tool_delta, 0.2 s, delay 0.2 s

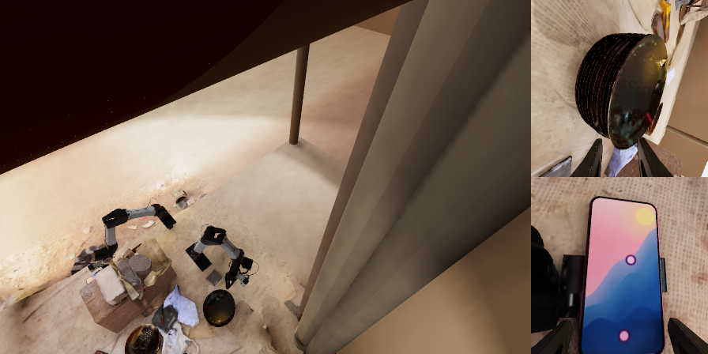R -1161 1807 727, -39 83 -39, -68 3 73, 87. L -237 1674 571, -32 60 -74, -21 -80 -56, 34. Camera 1818, 0 74 67, 100 0 0

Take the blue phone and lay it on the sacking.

R488500500501497499501 L493500504498498496499
